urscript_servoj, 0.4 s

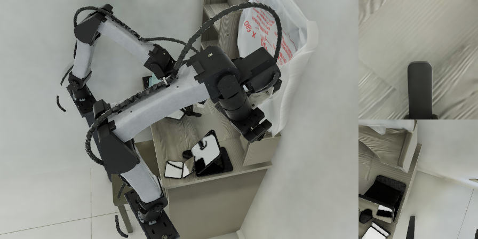R joints -13 77 98 -83 -6 -11, 278 -358 312, 47 -1 -88, -1 -100 1, 93. L joints -49 115 82 -29 0 15, 315 -55 65, 30 -35 -89, -88 -45 -12, 17. Camera -105 -642 832, 36 56 -75, 84 -54 0
servoj([-0.2320, 1.3422, 1.7057, -1.4468, -0.0970, -0.1965]) # right
rq_move(0) # right
servoj([-0.8580, 2.0064, 1.4295, -0.5141, 0.0037, 0.2690]) # left
rq_move(209) # left

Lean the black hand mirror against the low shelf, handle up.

servoj([-0.8437, 1.8851, 1.1760, -0.0152, -0.1267, 0.1209]) # left
rq_move(253) # left
